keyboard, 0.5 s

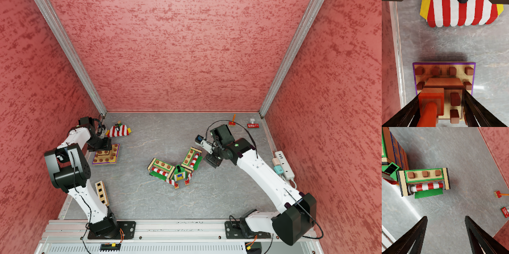R 103 699 407, -26 87 42, 53 -24 81, 68. L -482 833 516, -2 97 24, 100 0 9, 63. Camera 893, 1 77 63, 100 -1 0

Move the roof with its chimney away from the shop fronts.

L> f10 x13
